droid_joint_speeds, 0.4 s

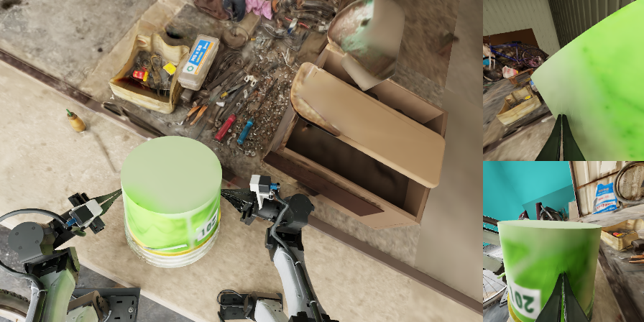R joints -7 77 32 37 -79 10, 299 -90 229, 31 95 -2, 91 -30 -29, 0. L joints 24 67 17 51 74 13, 287 170 215, 64 -77 1, -74 -62 -26, 0. Camera 144 20 908, 33 -21 -92, 1 -98 22

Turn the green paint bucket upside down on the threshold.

[-0.10, -0.40, -0.44, -0.01, -0.05, 0.02, 1.00, 0.24, -0.54, -0.17, -0.86, 0.26, 0.21, 1.00]
